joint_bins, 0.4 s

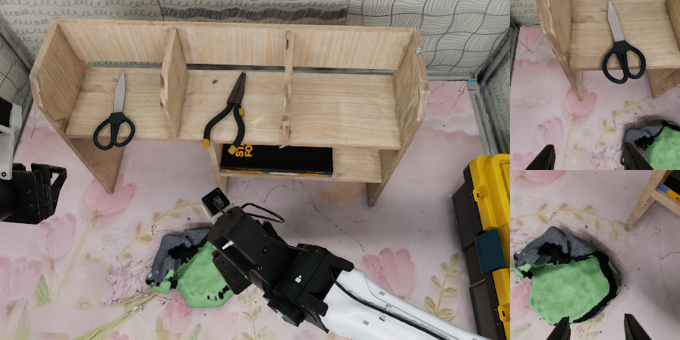R joints 55 88 65 -31 10 13, 258 14 157, 45 38 -81, 63 -78 -2, 44. L joints -11 65 84 -64 -6 -4, 303 274 329, 70 -4 -71, -7 -100 -1, 53. Camera 57 -38 819, 46 3 -89, 2 -100 -2

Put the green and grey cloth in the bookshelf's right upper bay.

132 143 144 119 121 120 120 132 127 128 127 131 131 150
